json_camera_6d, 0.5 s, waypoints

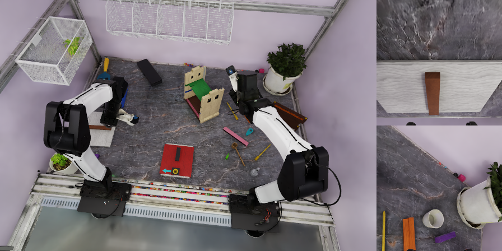R 231 -164 859, 18 -46 87, 80 -44 -40, 36. L -357 -15 927, -39 47 79, -4 85 -52, 37. Camera 888, 2 -50 -87
{"right": {"position": [0.231, -0.164, 0.859], "rotation": [-0.567, -0.771, -0.290, 0.804, -0.442, -0.398], "gripper": 0.036}, "left": {"position": [-0.357, -0.015, 0.927], "rotation": [0.919, 0.238, 0.314, -0.042, 0.852, -0.522], "gripper": 0.037}}

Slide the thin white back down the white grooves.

{"right": {"position": [0.231, -0.164, 0.859], "rotation": [-0.567, -0.771, -0.290, 0.804, -0.442, -0.398], "gripper": 0.036}, "left": {"position": [-0.364, -0.020, 0.939], "rotation": [0.910, 0.258, 0.324, -0.069, 0.865, -0.497], "gripper": 0.038}}
